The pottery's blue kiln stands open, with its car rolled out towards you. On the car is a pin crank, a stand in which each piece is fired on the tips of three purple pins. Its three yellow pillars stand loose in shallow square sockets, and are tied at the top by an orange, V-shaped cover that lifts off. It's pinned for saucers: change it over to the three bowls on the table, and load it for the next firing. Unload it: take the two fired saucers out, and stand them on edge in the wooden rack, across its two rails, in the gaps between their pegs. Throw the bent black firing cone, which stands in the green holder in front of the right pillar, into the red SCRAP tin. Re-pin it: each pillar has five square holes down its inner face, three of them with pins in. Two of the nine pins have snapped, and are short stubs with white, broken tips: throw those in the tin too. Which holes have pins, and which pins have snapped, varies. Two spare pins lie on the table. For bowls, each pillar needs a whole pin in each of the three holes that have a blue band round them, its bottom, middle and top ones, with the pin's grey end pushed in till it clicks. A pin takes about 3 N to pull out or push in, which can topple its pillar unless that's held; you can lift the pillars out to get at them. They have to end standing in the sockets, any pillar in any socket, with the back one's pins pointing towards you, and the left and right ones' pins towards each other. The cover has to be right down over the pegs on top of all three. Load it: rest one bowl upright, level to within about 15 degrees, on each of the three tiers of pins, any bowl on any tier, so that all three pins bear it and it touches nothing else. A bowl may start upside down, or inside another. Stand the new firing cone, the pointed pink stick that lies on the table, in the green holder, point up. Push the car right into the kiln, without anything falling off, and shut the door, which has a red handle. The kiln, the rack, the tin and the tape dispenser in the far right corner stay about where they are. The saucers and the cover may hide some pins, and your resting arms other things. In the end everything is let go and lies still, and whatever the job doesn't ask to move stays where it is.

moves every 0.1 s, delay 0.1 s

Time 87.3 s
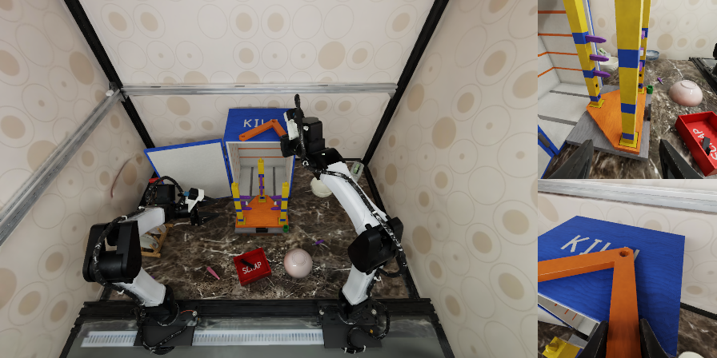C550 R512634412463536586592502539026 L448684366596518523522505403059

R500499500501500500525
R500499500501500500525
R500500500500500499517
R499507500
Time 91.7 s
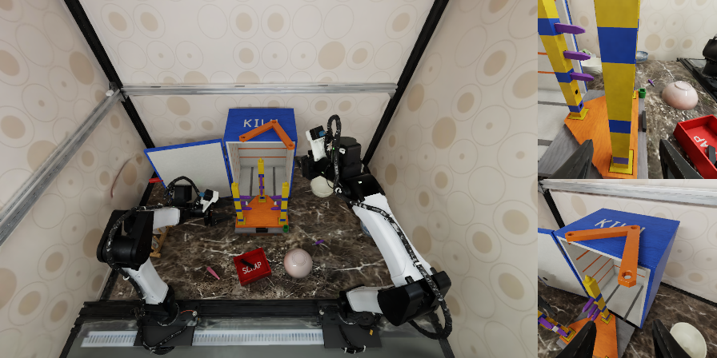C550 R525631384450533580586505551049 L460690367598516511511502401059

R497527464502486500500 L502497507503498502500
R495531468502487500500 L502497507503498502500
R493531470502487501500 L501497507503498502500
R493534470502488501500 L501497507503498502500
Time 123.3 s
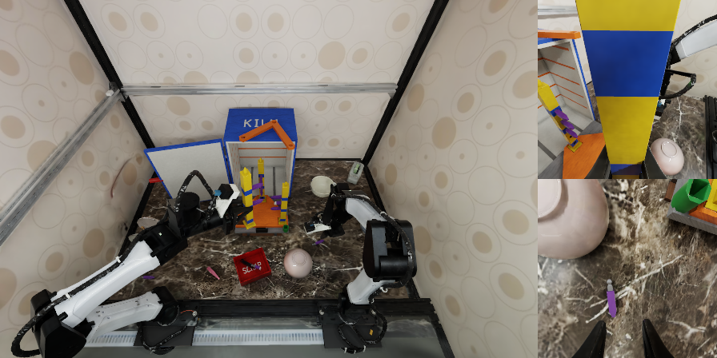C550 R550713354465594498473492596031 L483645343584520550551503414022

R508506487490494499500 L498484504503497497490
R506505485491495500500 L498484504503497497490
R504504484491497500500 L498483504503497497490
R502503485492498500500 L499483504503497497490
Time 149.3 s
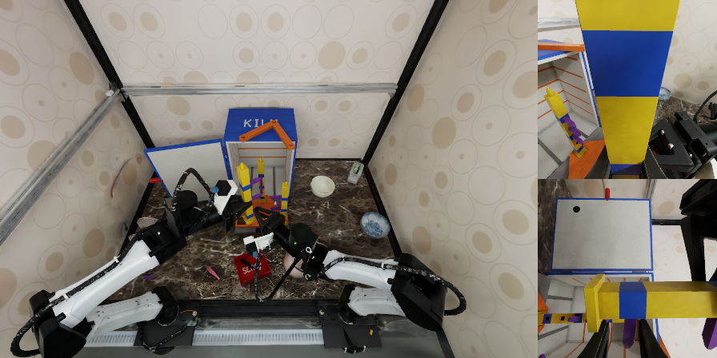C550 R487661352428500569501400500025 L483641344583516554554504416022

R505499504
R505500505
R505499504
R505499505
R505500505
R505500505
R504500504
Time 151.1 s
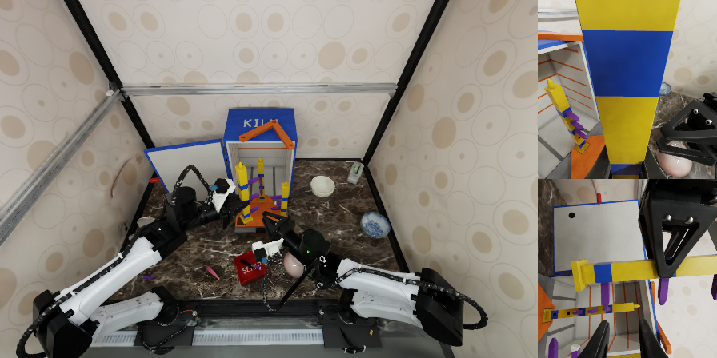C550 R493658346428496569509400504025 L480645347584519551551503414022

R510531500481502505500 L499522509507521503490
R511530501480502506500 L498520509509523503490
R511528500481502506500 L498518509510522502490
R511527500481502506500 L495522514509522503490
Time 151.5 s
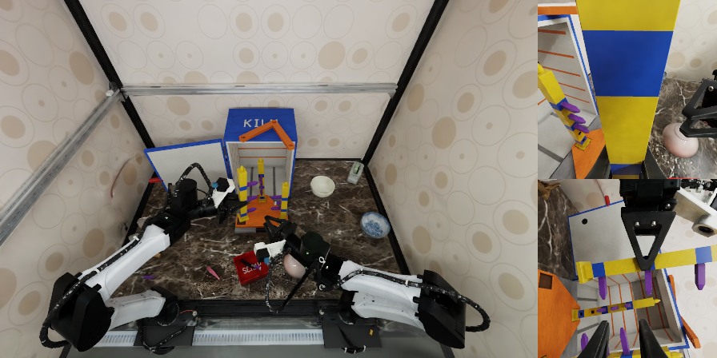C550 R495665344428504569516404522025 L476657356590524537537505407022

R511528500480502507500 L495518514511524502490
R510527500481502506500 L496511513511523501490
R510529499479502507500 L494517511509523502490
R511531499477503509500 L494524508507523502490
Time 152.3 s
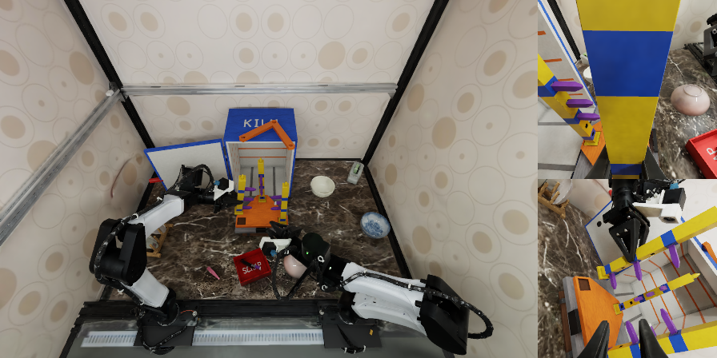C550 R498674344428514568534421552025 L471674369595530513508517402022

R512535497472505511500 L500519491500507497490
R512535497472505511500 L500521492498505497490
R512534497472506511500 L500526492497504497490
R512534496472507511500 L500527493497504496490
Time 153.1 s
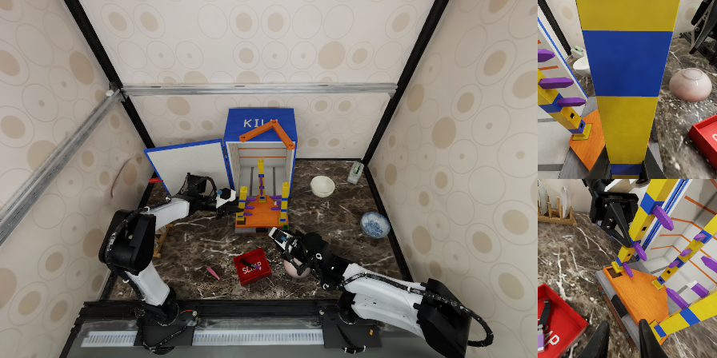C550 R502687343430529565556467576025 L471686369595531508502520402022

R511528496479506507500 L499502493497504497490
R509524496485505504500 L499502493496503497490
R509523496486504503500 L499502493496503497490
R509523496486504502500 L499502493496503497490
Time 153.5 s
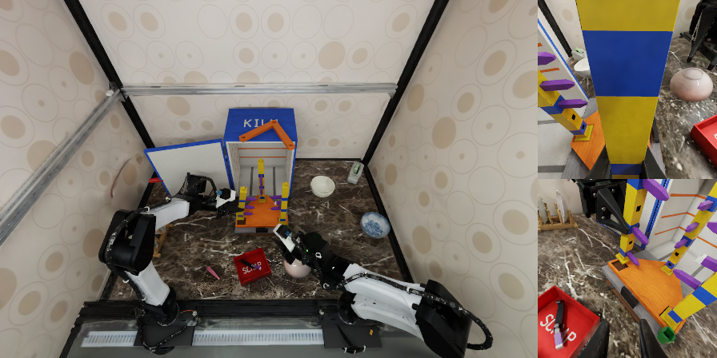C550 R503690342430533563562485577025 L471686369595530508502521402022

R510525497485504503500 L499503493496503497490
R510526497484505503500 L499503493496503497490
R509524496487504501500 L499503492495503497490
R507519496491502499500 L499503492495503497490
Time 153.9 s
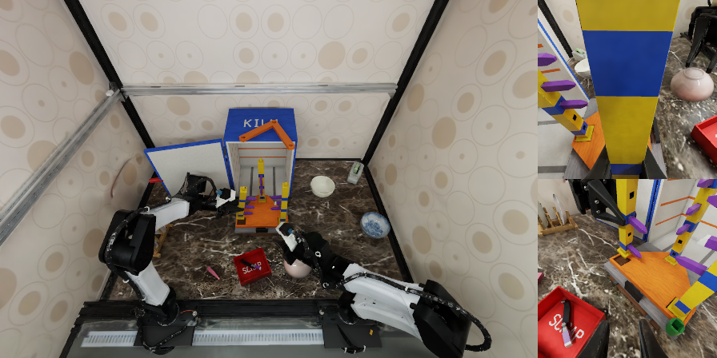C550 R504693342430536562565497576025 L471686369595530509502522402022

R507516496494502498500 L499503492495503497490
R507515497495501498500 L499503492495503497490
R507515498496501497500 L499503492495503497490
R507514498496501497500 L499504492495503497490
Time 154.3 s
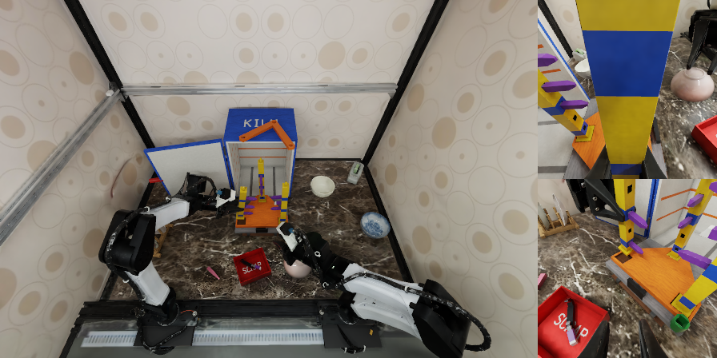C550 R504694342430537561566500575025 L471686369595530509502522403022

R508514498497502497500 L499504492495503497490
R508514498497502497500 L499504493495503497490
R508514498497502497500 L499503494495503498490
R508514498497502497500 L499503494496502498490
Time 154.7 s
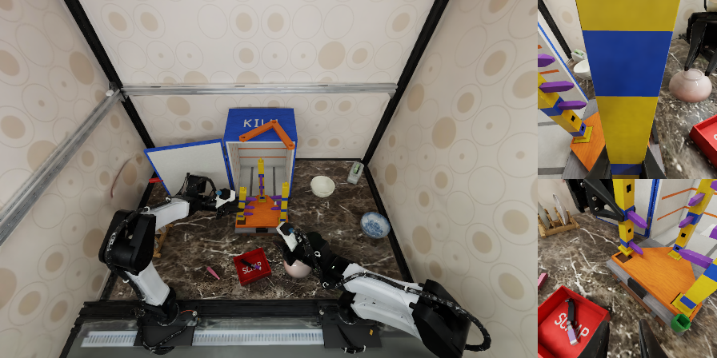C550 R504694342430538560566501576025 L471686369595529508501522402022

R508514498497502497500 L499504494496502498490
R507511499498501497500 L499503495496502498490
R505506500 L499503495496502498490
R503502501 L499503495496502498490
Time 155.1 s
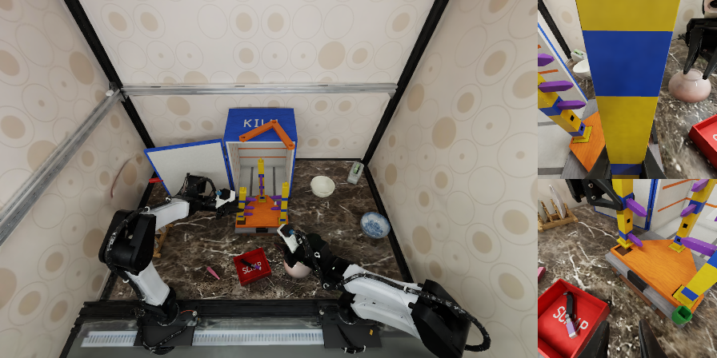C550 R505697341431541560566501575025 L471686368595529508501521402022

L499503495496502498490
L499503495496502498490
L499503495496502498490
L499503495496502499490
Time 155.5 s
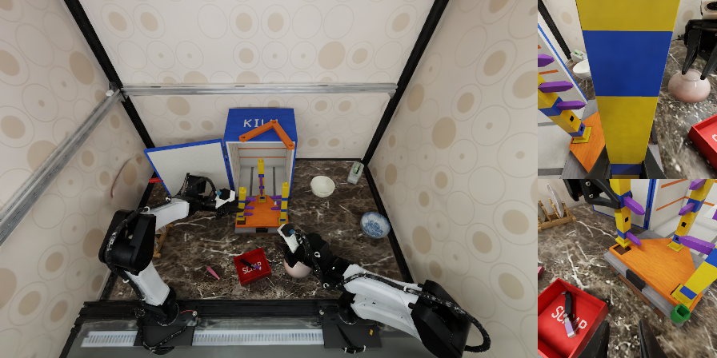C550 R506697341431541560566501575025 L471686368596529507501521402022

L499503496497502499490
L500502497
hold
hold
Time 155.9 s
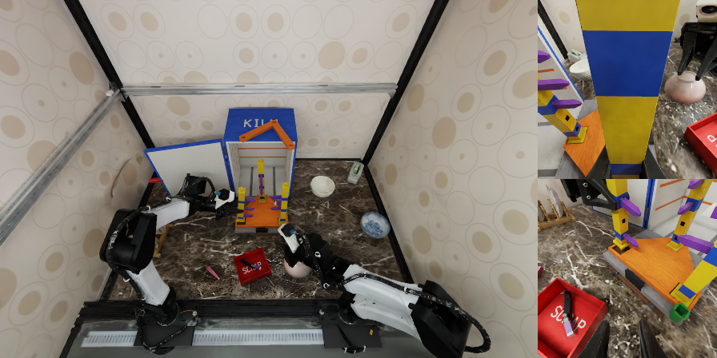C550 R506697341432541560567501574025 L471686368596528505500518402022

hold
L500503498499500501490
L501505497
L501506498
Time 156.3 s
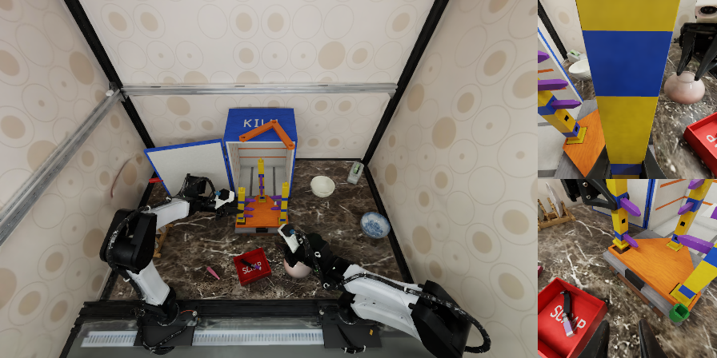C550 R506697341432541560567501575025 L471687367596528505500518402022

L502508498
L502508499
L501508500
L501508501
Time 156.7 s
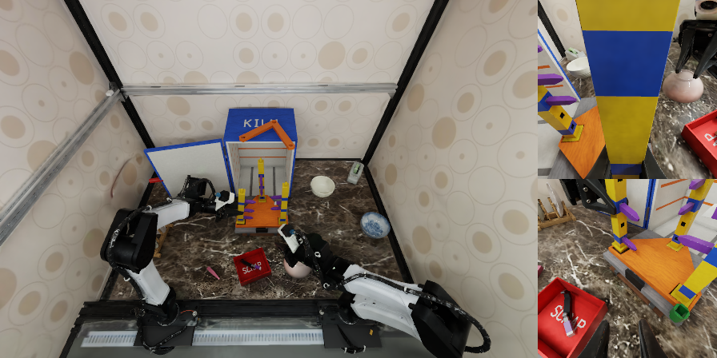C550 R506697341432541560566501575025 L471688367596528505500517401022

L501508501
L501506501
L501506501
L501506501
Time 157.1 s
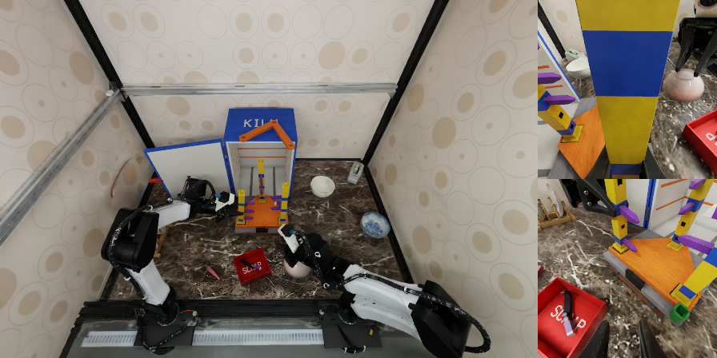C550 R506697341432541560566501575025 L471689367596527504500518402022

L501506501
L500506501
L500506501
L500505501500498502490
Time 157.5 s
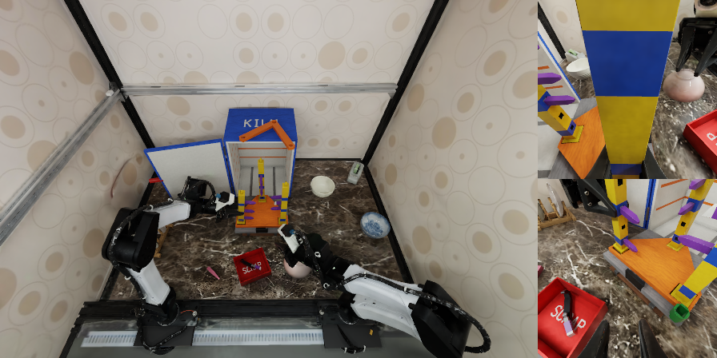C550 R506697341432541560566501575025 L471689367596527504499518402022

L500505500500498502490
L500505501499498502490
L500505501499498503490
L500500500500500500490
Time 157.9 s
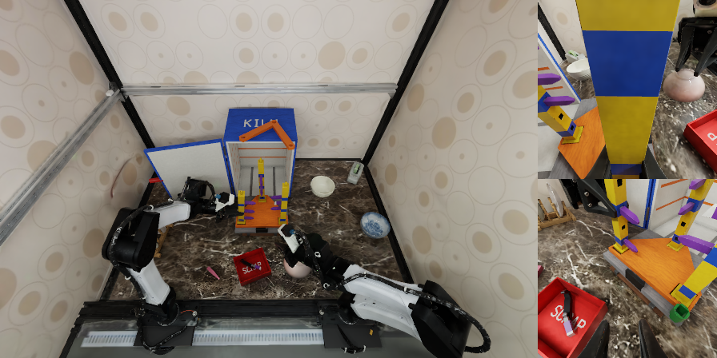C550 R506697341432541560566501575025 L471690367596526504499519402022

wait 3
L503500496
L505500492499499501490
L507500488
L509500485498498503490
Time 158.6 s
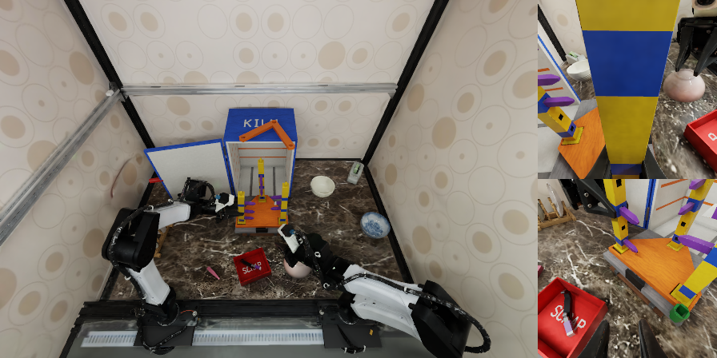C550 R506697341432541560566501575025 L471690366597525504499520402022

L510499486498498503490
L511499485496498503490
L510501487495499502490
L509502488494500501490
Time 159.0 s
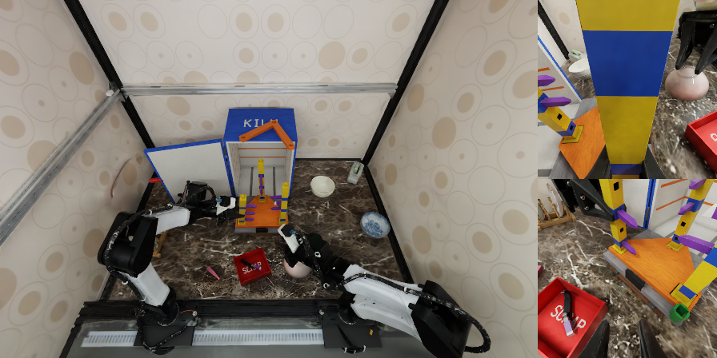C550 R506697341432541560566501575025 L472690365596528509502523403022

L507502491491502499490
L504502494490502497490
L502502497488503495490
L499502501486503493490
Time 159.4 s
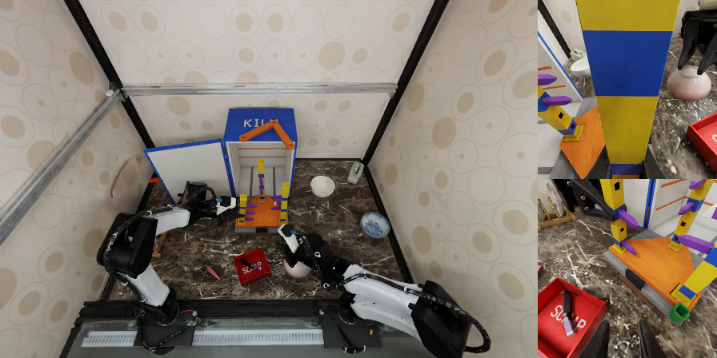C550 R506697341432541560566501575025 L472690365596527510504522403022

L498502503485503493490
L499502503486503493490
L499502502488502495490
L499501503489502495490
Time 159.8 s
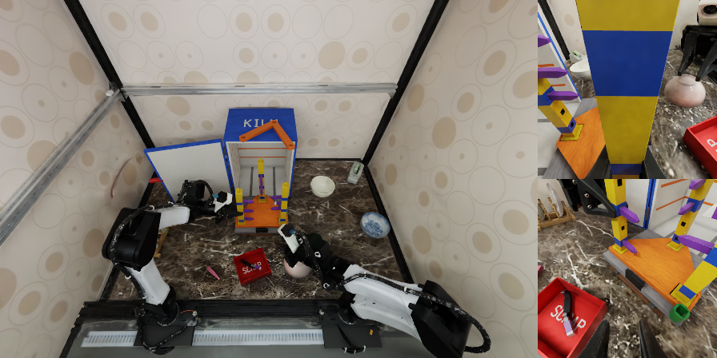C550 R506697341432541560566501575025 L470690367598521506503513401022

L499501503490502496490
L498501504490502496490
L499501504492501496490
L500501502493501498490
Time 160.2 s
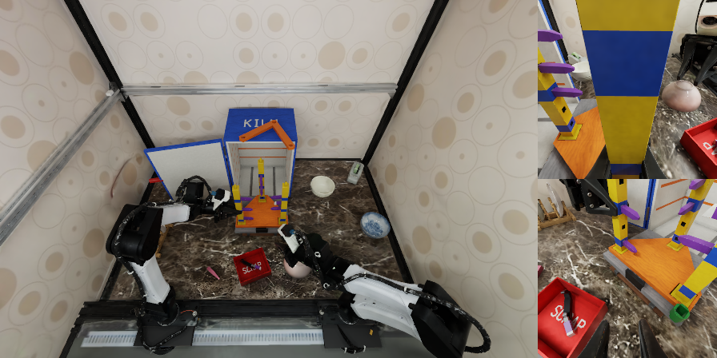C550 R506697341432541560566501575025 L469690369599517504503507400022

L501500501495500499490
L502500500496500500490
L502500500496500500490
L502500500497501500490
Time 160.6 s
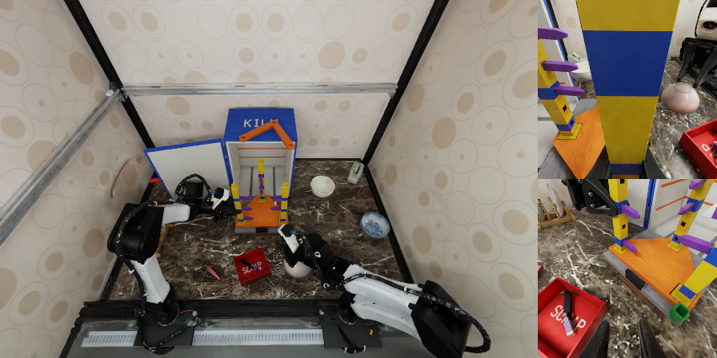C550 R506697341432541560566501575025 L469691369599516503503504400022

L502500500497501500490
L502500500497501500490
hold
hold
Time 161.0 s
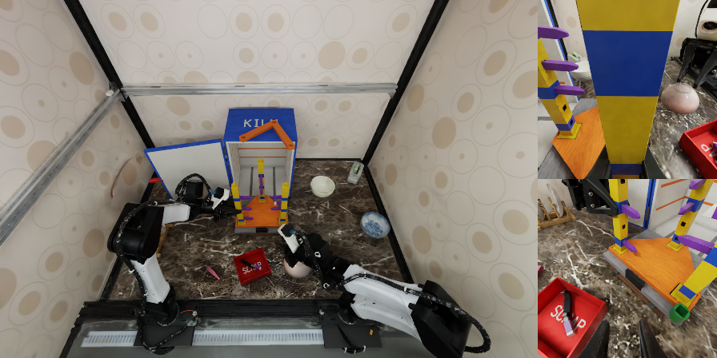C550 R506697341432541560566501575025 L469691369599516503503504400022

hold
L502500499
L501500498
L501500498
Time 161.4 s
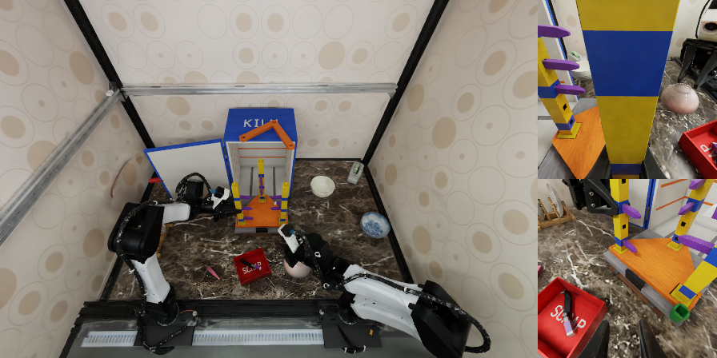C550 R506697341432541560566501575025 L469691370599516503503503400022

L501500498
L501500498
L501500498
L501500498
L501500498
L501500498
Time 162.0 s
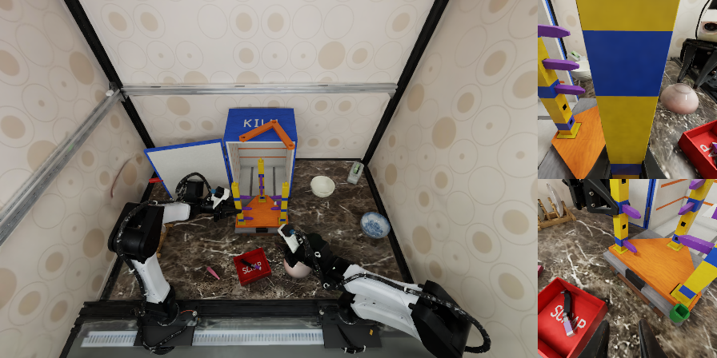C550 R506697341432541560566501575025 L469691370599516503503502400022

L501500498
L501500498
L501500498
L501500498
L501500498
hold
L501500499499500500539
L501500499499500500539
L501501500500500500530
L498502504
L497503506502496502500
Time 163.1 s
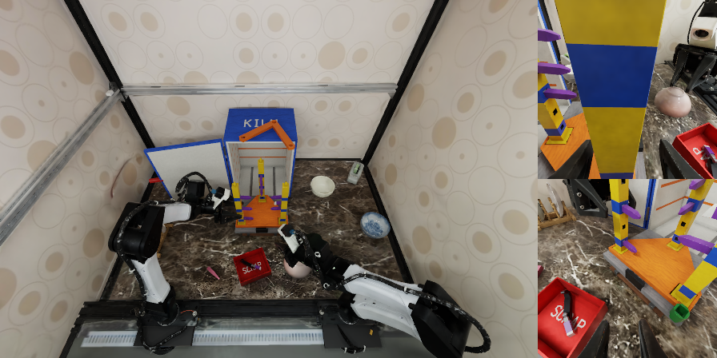C550 R506697341432541560566501575025 L470690368599514499499500400059

L497504507502496502500
L497504507503496502500
L497504507503496502500
L497505507504496503500
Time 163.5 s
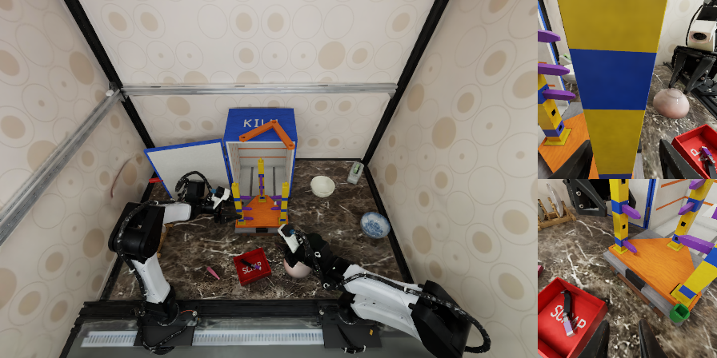C550 R506697341432541560566501575025 L470689368599513498499498400059

L497505507504496503500
L497505507504496503500
L497505507504496503500
L497505507504496503500
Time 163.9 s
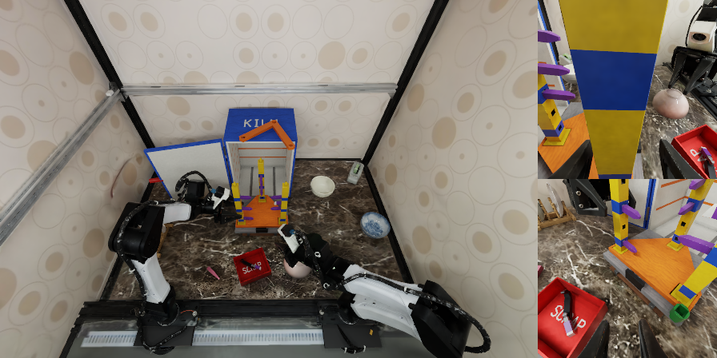C550 R506697341432541560566501575025 L470689368599513498499498400059

L497505507504496503500
L497505507504496503500
L497505508504496503500
L497505507504496503500
L497505507504496503500
L497505507503496503500
L497504507503496503500
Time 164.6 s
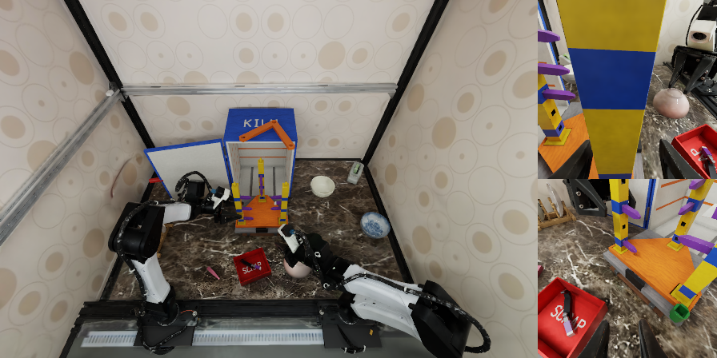C550 R506697341432541560566501575025 L470689368599513498499498400059

L497504507503496502500
L497504507503496502500
L497504507503496503500
L497505507502496503500
L497505507502496503500
L497504507502496503500
L497504507502496503500
L497504507502496503500
L497504507502496503500
L497504507502496502500
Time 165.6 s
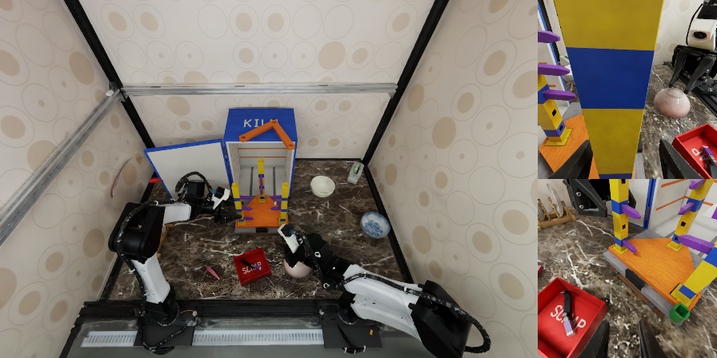C550 R506697341432541560566501575025 L470690368599513499499499400059

L497503506502497502500
L498502504502498501500
L498502503
L498502503
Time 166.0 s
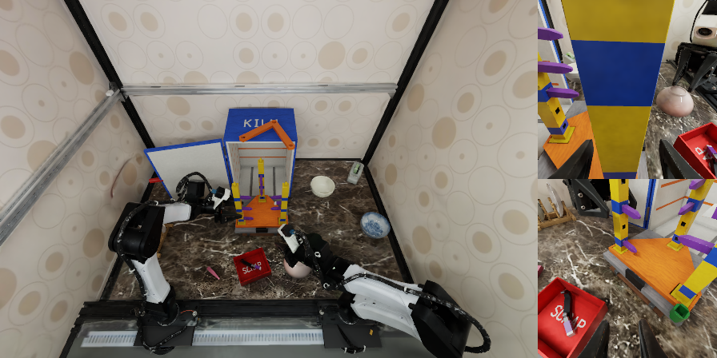C550 R506697341432541560566501575025 L470690368599514500500500400059

R510497501498495498500 L491501502501496501500
R521494502497489495500 L484500502502494501500
R530490501497483494500 L477498501503492502500
R527487495497476494500 L474492502505490501500
R524489489497471496500 L473486500506490501500
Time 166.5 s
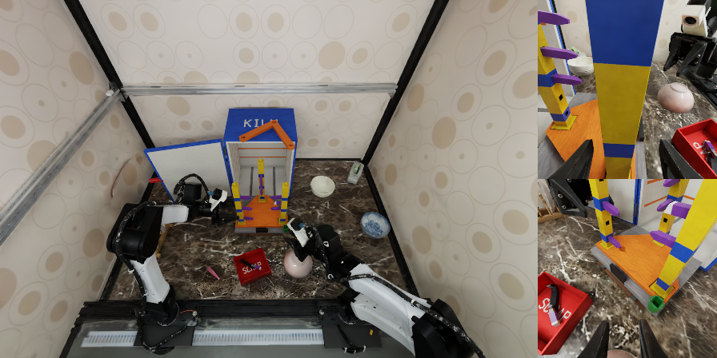C550 R516695346432544559566500575025 L466692368599516505505498400059

R523491485496467498500 L473486498506490501500
R518491488498466504506 L475484493505489501500
R514491493499466509506 L477484487504488501500
R501491503502469514515 L489481476503487501488
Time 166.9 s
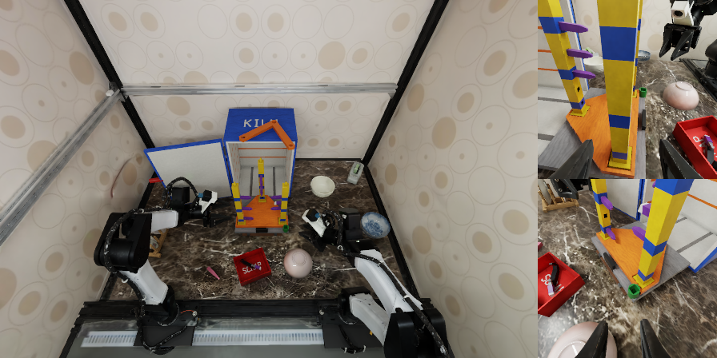C550 R528692349426548547554500584028 L459690366598516514514501401059

R492488515506473518512 L498478471503487501488
R488486514508479517506 L502480478503488500493
R486484520510484517512 L508479479503489500488
R486484525510487517512 L511481478502488500488
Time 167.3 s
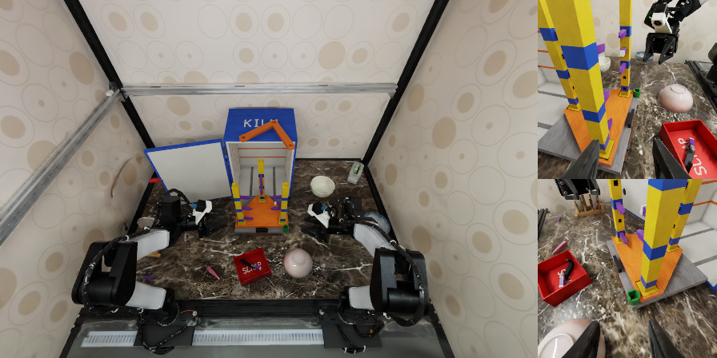C550 R529694355412539526531507595045 L457685354595517525525502403045

R486486531509489517507 L513481472501488500493
R485488528507490515506 L511480474501487499489
R484488522506491513505 L509483481500487499489
R484488515504491511500 L506489486498488499494
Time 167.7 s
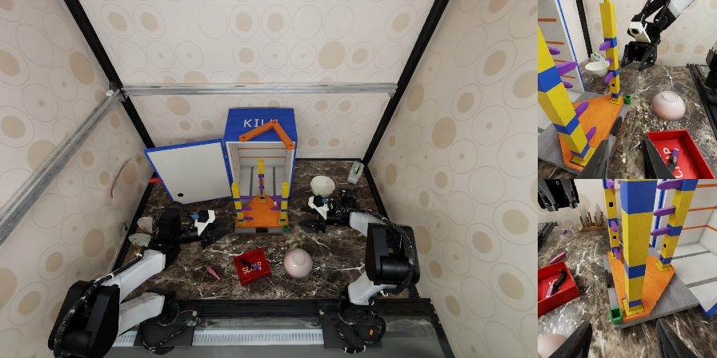C550 R527693364407527523525504597057 L461680344594517531531505405031

R485490511503492509500 L504494490497489499500
R488491509501493508500 L501497493496489500500
R490493504500494506500 L500499497496491500500
R489495503499494505500 L498500502497493500500
